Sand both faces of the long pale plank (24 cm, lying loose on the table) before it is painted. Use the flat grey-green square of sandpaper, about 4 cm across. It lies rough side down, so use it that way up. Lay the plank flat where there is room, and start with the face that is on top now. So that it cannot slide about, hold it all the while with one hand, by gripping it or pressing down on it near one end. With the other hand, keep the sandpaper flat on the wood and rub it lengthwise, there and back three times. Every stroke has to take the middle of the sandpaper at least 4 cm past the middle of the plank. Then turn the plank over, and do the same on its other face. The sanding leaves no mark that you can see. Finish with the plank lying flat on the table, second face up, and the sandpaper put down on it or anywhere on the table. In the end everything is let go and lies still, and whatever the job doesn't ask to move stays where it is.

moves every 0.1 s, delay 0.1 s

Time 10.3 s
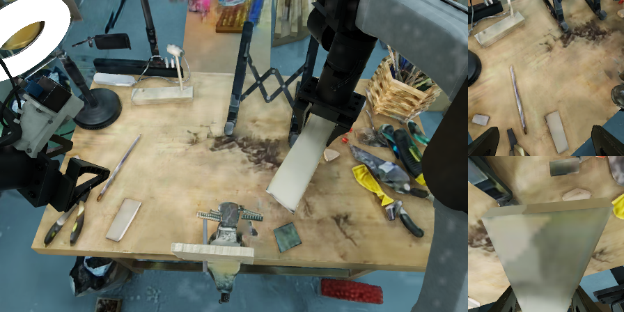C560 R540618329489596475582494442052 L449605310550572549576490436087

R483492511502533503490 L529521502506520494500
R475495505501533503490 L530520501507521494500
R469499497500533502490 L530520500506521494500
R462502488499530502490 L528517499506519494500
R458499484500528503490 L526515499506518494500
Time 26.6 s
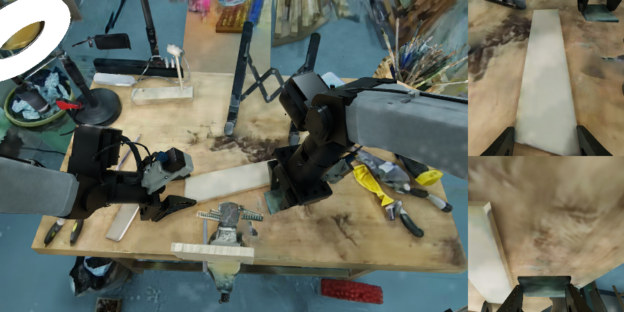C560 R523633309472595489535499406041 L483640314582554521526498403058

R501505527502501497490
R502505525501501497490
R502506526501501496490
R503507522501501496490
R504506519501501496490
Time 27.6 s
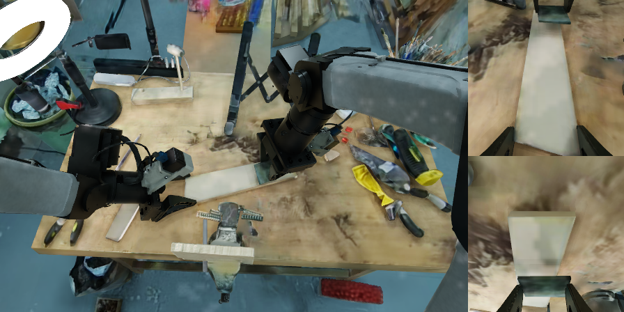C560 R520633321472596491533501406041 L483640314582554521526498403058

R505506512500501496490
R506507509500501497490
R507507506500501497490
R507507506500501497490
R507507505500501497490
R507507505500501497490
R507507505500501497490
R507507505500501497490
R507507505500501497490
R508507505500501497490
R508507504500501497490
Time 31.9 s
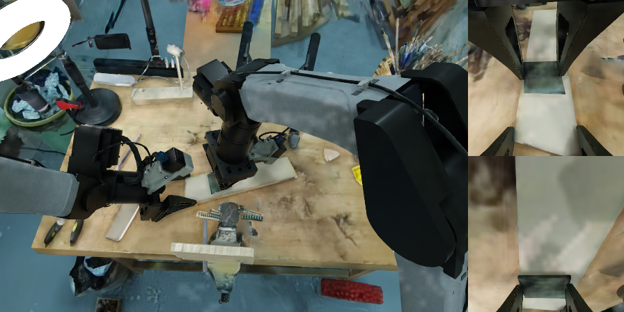C560 R496638317478597488535496406041 L483640314582554521526498403058

R479512485496502498490
R504509491497502495490
R524506498498501493490
R537506502499501494490
R549506504499501494490
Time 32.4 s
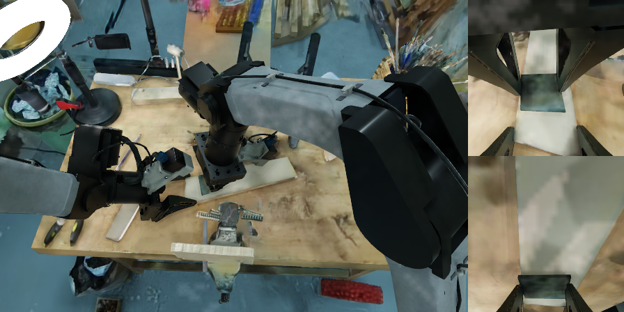C560 R493638316479597489534496406041 L483640314582554521526498403058

R558506506499501494490
R547507504499500495490
R545508501499498495490
R547509501499498495490
R554507503499499495490
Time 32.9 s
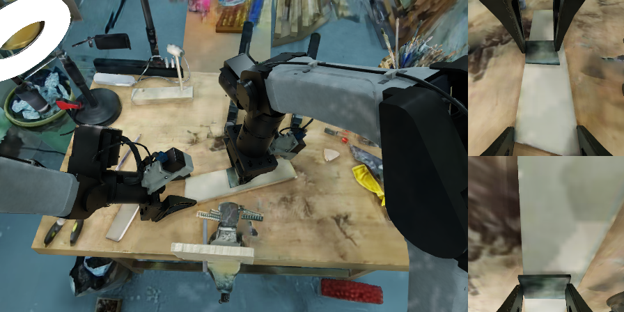C560 R511638321479597488532496405041 L483640314582554521526498403058

R546507502500499494490
R541506500500498494490
R538505499499498494490
R534506497499498494490
R527505495499499495490
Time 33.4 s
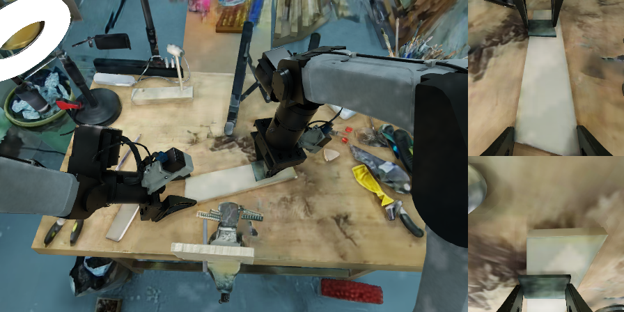C560 R522639325479597489532496405041 L483640314582554521526498403058

R504507488498499497490
R486508483496499499490
R487508483496500499490
R475507480496500498490
R465507478496500498490
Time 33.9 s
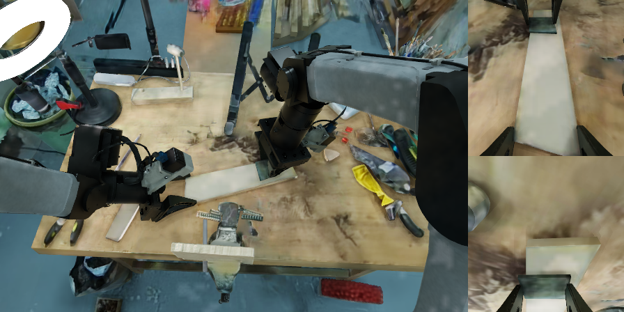C560 R518638323480597488534496406041 L483640314582554521526498403058

R458509478497501498490
R465511482497501499490
R465513483497502499490
R463513484497503499490
R455512481496502499490
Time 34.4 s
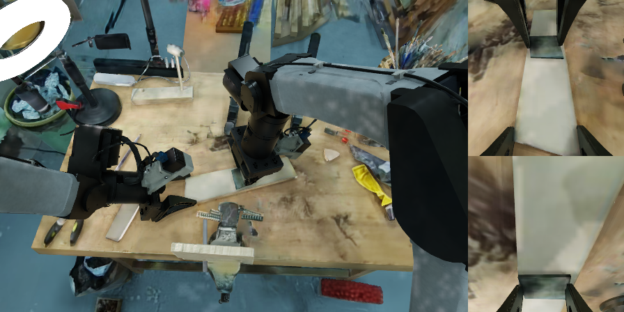C560 R504639319482598490534497406041 L483640314582554521526498403058

R463509483496502499490
R469509483496502499490
R472509484496503499490
R477510485496502499490
R484512486496501499490
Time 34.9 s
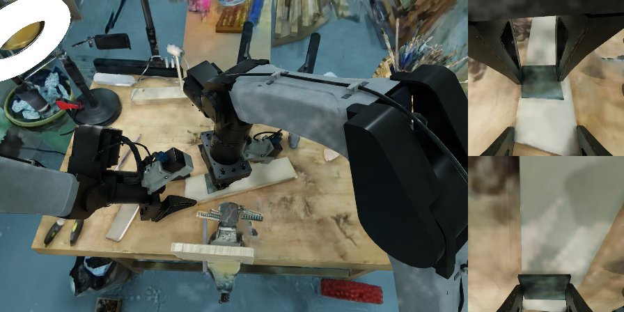C560 R493639316482598491533497406041 L483640314582554521526498403058

R507512492497501497490
R524510497498501495490
R537510499497500495490
R549510502497500495490
R557509506498501494490
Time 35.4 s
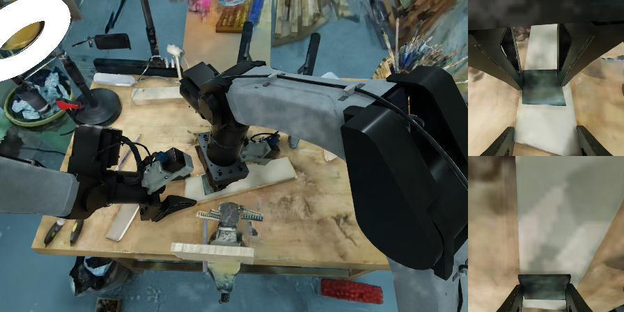C560 R497639317481598489533496406041 L483640314582554521526498403058

R547509503499500494490
R548506503499499494490
R557506503499499494490
R560506506499499494490
R551506503500499494490
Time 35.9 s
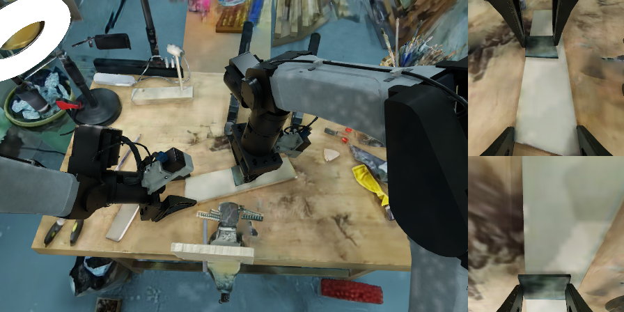C560 R512639322481598489532496405041 L483640314582554521526498403058

R552506501499498494490
R546507501499498494490
R532504497499497495490
R526506494499498495490
R504506487498499496490
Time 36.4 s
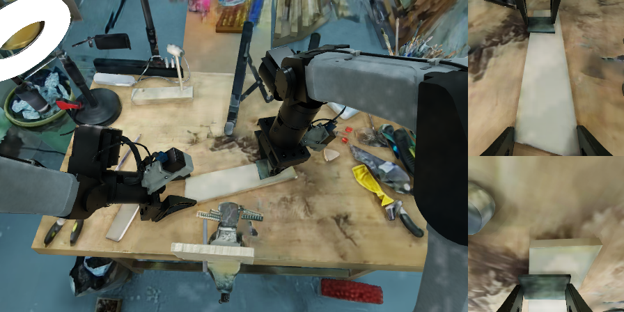C560 R522639325481598490533496406041 L483640314582554521526498403058

R486508482496499498490
R487508483496500498490
R475507481497500499490
R466507480497500499490
R459506479497501498490
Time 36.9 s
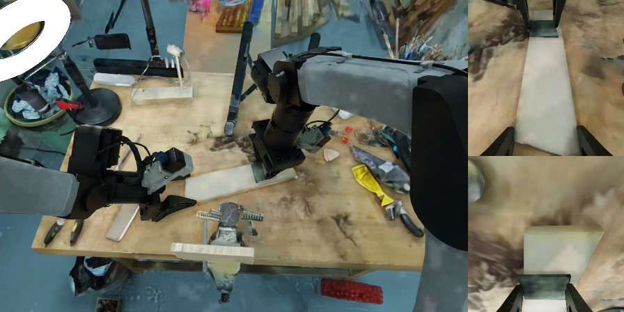C560 R517639322483598489534496406041 L483640314582554521526498403058

R465506483497502499490
R463505485497502499490
R462506485497503499490
R455505484497503500490
R464503485497502500490
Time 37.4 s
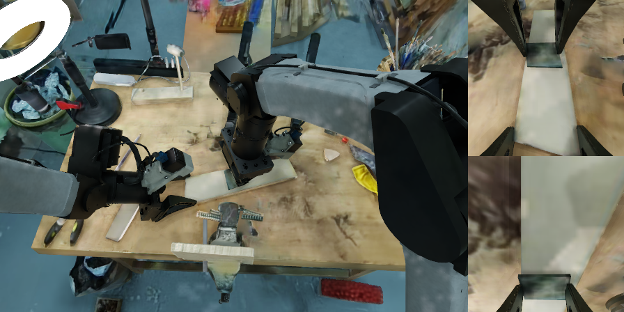C560 R501639318484598490535496406041 L483640314582554521526498403058

R470504486497503499490
R473505486497503499490
R478507488497503499490
R485509489497502499490
R508508495498502497490
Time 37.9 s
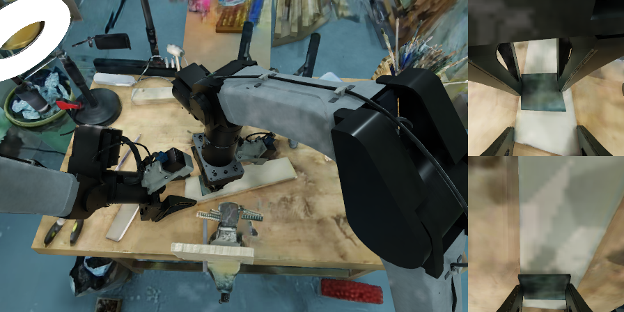C560 R491639316484598490534496406041 L483640314582554521526498403058

R525506500499501495490
R538507502499500495490
R551507505499500495490
R558507507499501495490
R546508504500500495490
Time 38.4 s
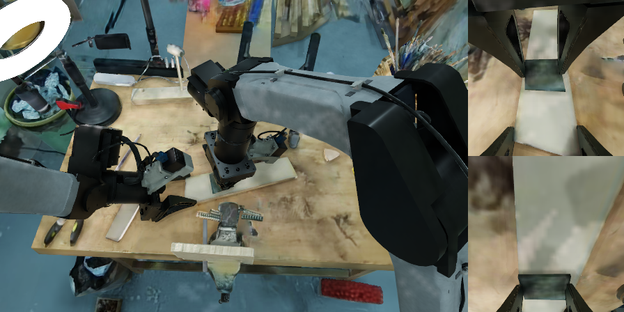C560 R501638318484598489532495405041 L483640314582554521526498403058

R543507503500499495490
R542506502500498495490
R544505503500499495490
R541507502500499495490
R535506499500499495490
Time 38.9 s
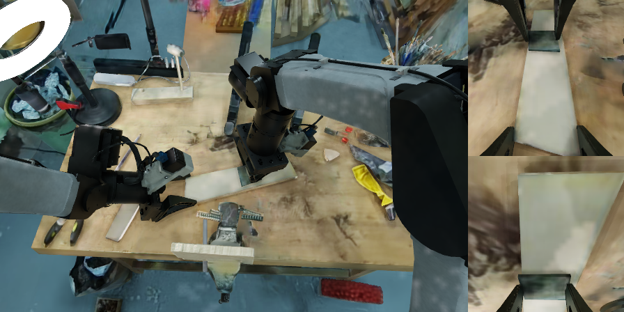C560 R514639322484598489532495405041 L483640314582554521526498403058

R530506498500499494490
R528505498500499494490
R528505498500500494490
R527505498500500494490
R525505497500500494490
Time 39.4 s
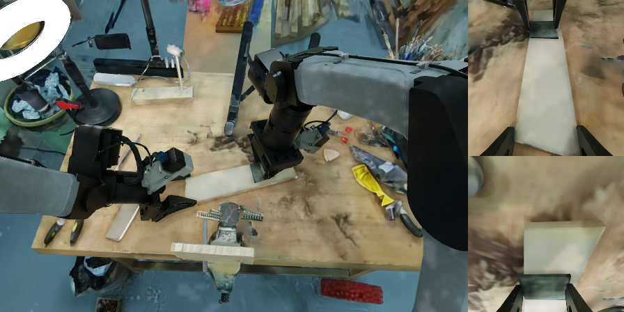C560 R519639324483598489533495406041 L483640314582554521526498403058

R524504497500500494490
R521504496500500494490
R520504495500500494490
R519504494500501494490
R518504494499501494490
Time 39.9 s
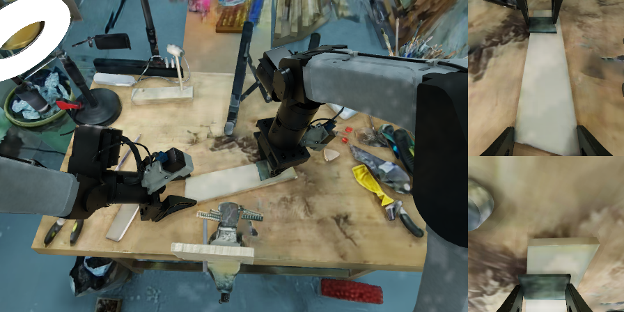C560 R522639324484598490534496406041 L483640314582554521526498403058

R516504494499501494490
R515504494499501495490
R514504494499500495490
R500500500500500500490
hold
hold
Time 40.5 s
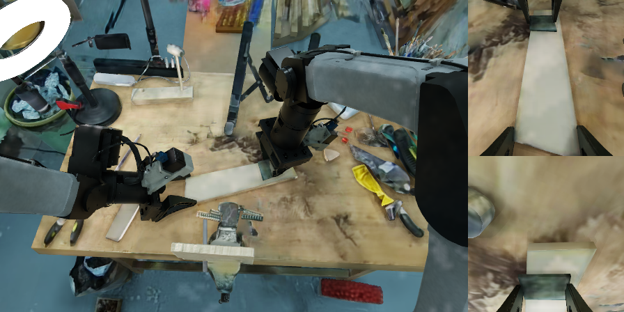C560 R522639324484598490534496406041 L483640314582554521526498403058

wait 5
R503492494
R506484488500500501490
R511483476502500503490
R516483466505500505490
R515486467505500505490
R514492466505500506490
R513498466504500507490
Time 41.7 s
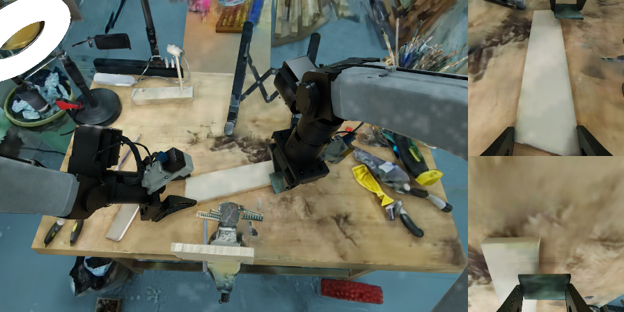C560 R529635312482598494533501405041 L483640314582554521526498403058

R513499465503500506490
R507497477502499506490
R504500481501499505490
R504504483499499504490
R505506481498499503490
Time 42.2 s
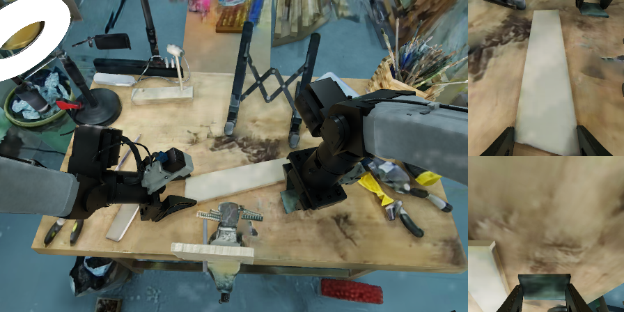C560 R533636303479598495532502405041 L483640314582554521526498403058

R503504485499499503490
R501502488500499504490
R500502491500499503490
R500504492499499503490
R500506492498499502490
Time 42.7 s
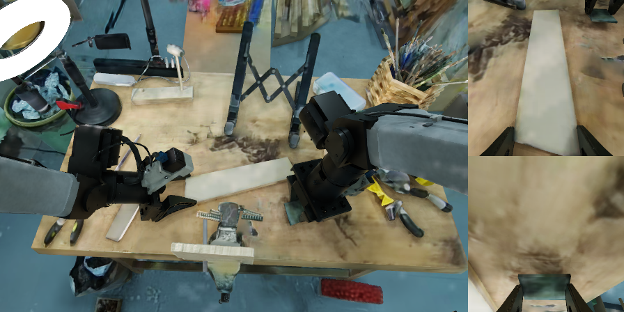C560 R534638301479598493532501405041 L483640314582554521526498403058

R500505492498499502490
R500506492497499501490
R500508491496499501490
R500508492496499501490
R500507492497499502490
R500505493498499502490
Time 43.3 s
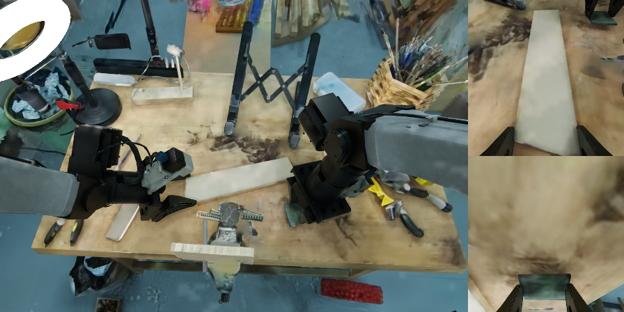C560 R534639300479597492532499405041 L483640314582554521526498403058

R500504493
R500504493
R500504493
R500504493
R500504493
R499503494
R499502497
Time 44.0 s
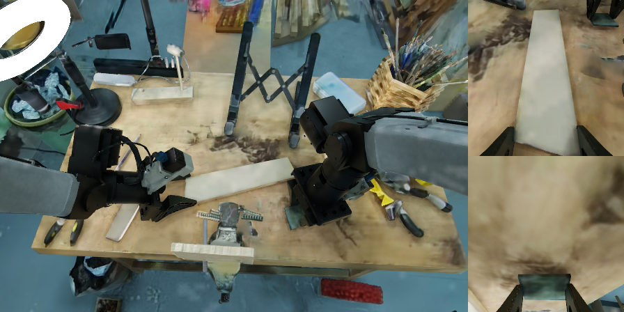C560 R534640299478597490533498406041 L483640314582554521526498403058

hold
hold
hold
hold
R500500499500500500540
R500500499500500500540
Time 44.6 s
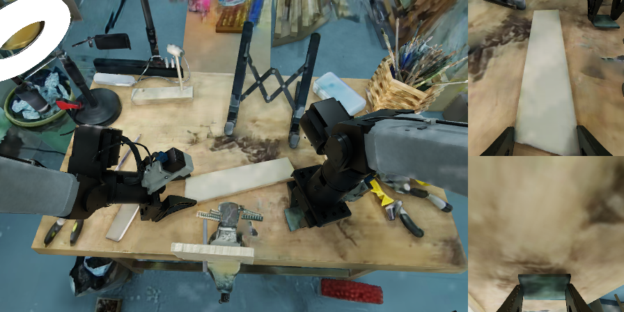C560 R534640299478597490533498406068 L483640314582554521526498403058

R500500500500500500535
R500499500500500500512
R500499500500500500506
hold
hold
